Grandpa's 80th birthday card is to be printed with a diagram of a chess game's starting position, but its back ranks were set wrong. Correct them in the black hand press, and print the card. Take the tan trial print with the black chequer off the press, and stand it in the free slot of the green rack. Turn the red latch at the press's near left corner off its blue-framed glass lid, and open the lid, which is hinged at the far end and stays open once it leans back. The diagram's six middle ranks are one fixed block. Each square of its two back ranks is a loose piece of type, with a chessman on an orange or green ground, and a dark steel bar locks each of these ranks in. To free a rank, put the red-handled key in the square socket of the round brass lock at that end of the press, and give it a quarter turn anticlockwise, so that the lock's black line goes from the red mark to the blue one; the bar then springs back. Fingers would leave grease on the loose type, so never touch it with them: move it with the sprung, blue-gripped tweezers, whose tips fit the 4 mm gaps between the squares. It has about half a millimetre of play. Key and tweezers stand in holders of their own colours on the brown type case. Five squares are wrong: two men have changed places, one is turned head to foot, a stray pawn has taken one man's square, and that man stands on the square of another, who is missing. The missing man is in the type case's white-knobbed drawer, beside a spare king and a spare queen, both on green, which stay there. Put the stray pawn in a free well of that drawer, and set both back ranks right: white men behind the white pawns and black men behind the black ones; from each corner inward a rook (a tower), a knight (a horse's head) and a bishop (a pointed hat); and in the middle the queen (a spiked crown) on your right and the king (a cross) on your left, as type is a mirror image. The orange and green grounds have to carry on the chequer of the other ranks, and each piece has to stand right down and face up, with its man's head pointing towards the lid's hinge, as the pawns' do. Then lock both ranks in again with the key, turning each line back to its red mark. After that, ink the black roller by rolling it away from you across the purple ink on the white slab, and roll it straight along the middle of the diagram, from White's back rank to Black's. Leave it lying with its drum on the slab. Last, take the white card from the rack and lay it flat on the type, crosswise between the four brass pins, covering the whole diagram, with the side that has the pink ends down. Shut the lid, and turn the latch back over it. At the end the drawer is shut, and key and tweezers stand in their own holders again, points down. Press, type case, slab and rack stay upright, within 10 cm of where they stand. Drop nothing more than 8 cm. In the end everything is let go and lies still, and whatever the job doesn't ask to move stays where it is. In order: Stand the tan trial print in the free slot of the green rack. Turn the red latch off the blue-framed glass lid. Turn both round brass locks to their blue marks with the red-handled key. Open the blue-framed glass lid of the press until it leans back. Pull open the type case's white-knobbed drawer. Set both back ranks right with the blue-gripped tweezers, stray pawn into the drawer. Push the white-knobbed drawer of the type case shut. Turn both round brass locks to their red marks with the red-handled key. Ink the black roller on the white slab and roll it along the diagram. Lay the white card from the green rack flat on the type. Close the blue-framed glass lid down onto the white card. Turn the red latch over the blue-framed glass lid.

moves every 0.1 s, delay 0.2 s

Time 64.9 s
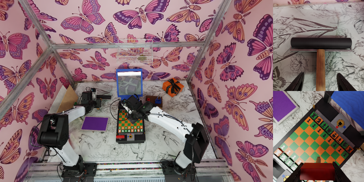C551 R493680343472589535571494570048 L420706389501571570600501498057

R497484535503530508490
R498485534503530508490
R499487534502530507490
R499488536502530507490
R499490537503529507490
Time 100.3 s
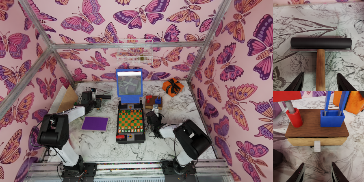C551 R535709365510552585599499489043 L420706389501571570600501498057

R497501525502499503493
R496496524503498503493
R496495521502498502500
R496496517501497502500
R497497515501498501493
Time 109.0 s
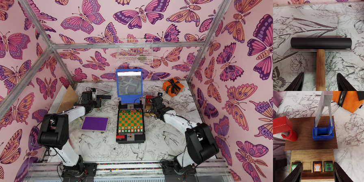C551 R540696372508576565599502485053 L420706389501571570600501498057

R506501498486497499500
R502506491489497499500
R500510486491498498500
R500509487493499499500
R500507491495499499500
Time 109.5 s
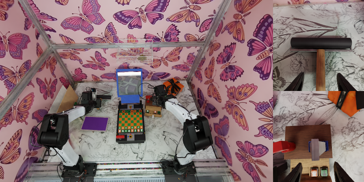C551 R543691378507584554599501486054 L420706389501571570600501498057

R500506492496499499500
R500505494497499499500
R500504495
R500503497
R500503498
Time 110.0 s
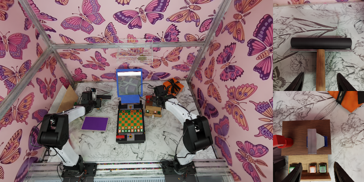C551 R543693376507586551599500486054 L420706389501571570600501498057

R501502499
R500502499
R500502499
R500502499
R501502499
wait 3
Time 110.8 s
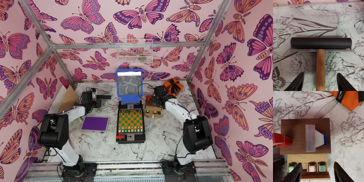C551 R544693376507586550599499486054 L420706389501571570600501498057

hold
R500503511
R499506518501499501500
R498506522
R499499525503499502500
R500491526505500502500
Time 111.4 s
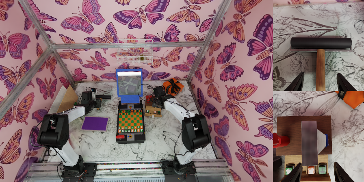C551 R544696376508587548599498487054 L420706389501571570600501498057

R500490525505500502500
R500493521504500501500
R499493516503500501500
R499492515503500501492
R500490516504500501492
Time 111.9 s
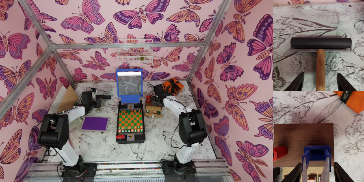C551 R544699382507588547599498488054 L420706389501571570600501498057

R501490517504500501500
R502490517503500501500
R501491515503500501500
R501493512503500501500
R500493507
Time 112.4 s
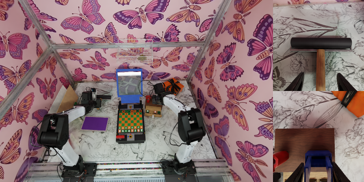C551 R544699385507588548599499488046 L420706389501571570600501498057

R500493507
R500493507
R500493507
R500493507
R500494506
R499496504
R499499502
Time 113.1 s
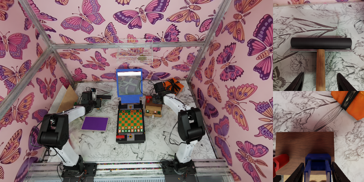C551 R544698387506587549599499488046 L420706389501571570600501498057

R500500500
hold
hold
R500500500500500500480
R500500500500500500480
R500500500500500500490
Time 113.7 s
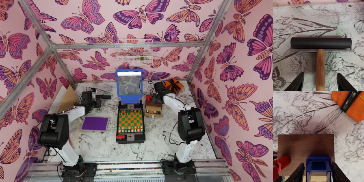C551 R544697388506586550599500488042 L420706389501571570600501498057

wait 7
R500498499
R500496499
R500493499501501500500
R500491499502501500500
R500489498502500501500
R500486498503500501500
R500483498504501501500
R501479498505501501500
R501476496505501501500
R501473495506501501500
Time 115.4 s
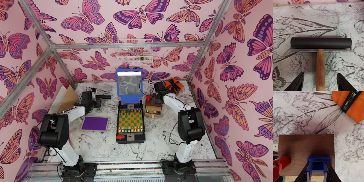C551 R544697388506586550599500488028 L420706389501571570600501498057

R502470494505501501500
R502470493503501500500
R500470480
R498469468
R499473466
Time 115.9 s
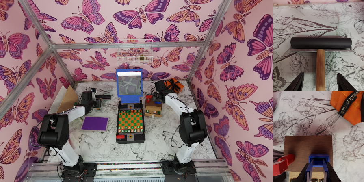C551 R544692387505585553599501488028 L420706389501571570600501498057

R495478459500499500500
R492485456499497500500
R490488452498496499500
R483489457499489500500
R478490465500483501500
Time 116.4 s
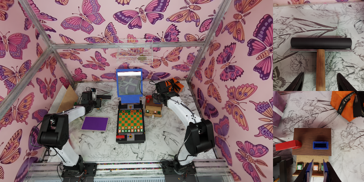C551 R542682377502583556600503492028 L420706389501571570600501498057

R477497470499479500500
R475501472498475499500
R473502472499473499500
R473500472499473499500
R472498473500472499500
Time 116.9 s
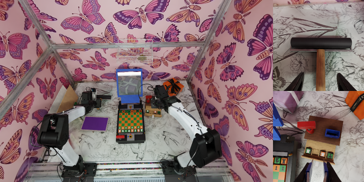C551 R534679367490583555599503512028 L420706389501571570600501498057

R472497474500472499500
R472499472500472499500
R473501470499472499500
R474501469499471499500
R474501470499471500500
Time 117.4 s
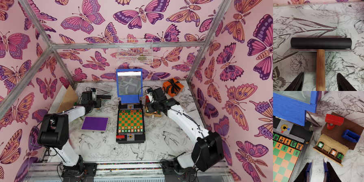C551 R524679360475583549590502543028 L420706389501571570600501498057

R474500469499471500500
R474500469499471500500
R474500469499471500500
R474499470499471500500
R473499470499471500500
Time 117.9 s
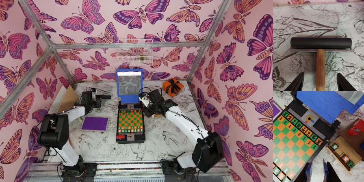C551 R514679353461584538571501570028 L420706389501571570600501498057

R473498471499471500500
R473499472498472500500
R473499472498472500500
R474499472498472500500
R474499471498471500500
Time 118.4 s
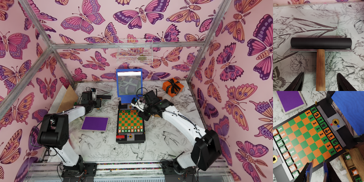C551 R504679345452584524544500590028 L420706389501571570600501498057

R474498472499471500500
R474498473499471500500
R470501470500476500500
R470503467500481500500
R471505466499486500500
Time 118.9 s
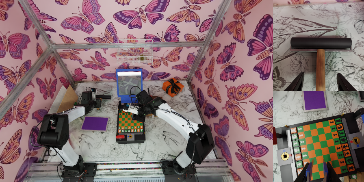C551 R495679340448585510516499599028 L420706389501571570600501498057

R481503477499491501500
R485503483499496501500
R487503485
R487505483
R489506483
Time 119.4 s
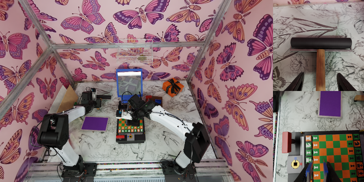C551 R485680331446584501498497600028 L420706389501571570600501498057

R493508486497501499500
R497508490497502499500
R501511491497502498500
R503514492496501498500
R504516491496501497500
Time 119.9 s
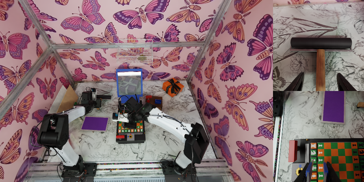C551 R480680327445583501496496600028 L420706389501571570600501498057

R503515490496500497500
R503513491496500498500
R502511491497500498500
R502509492497500498500
R502507492497500499500
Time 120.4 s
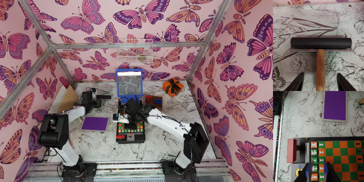C551 R481683327446584500497498600028 L420706389501571570600501498057

R502507492497500499500
R502507492497500498500
R502505492
R501502494
R502502496
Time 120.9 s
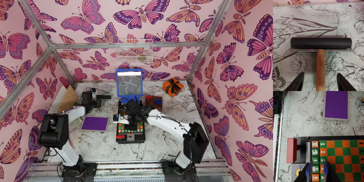C551 R481684326447584500497499600028 L420706389501571570600501498057

R502501498
R502500498
R501500499
hold
hold
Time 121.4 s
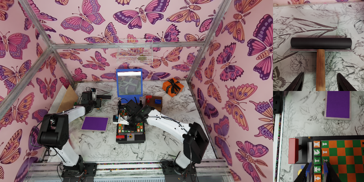C551 R481685325447585499497500600028 L420706389501571570600501498057

hold
hold
R501501500
R502503499499500500500
R502505499
R502506499499500499500
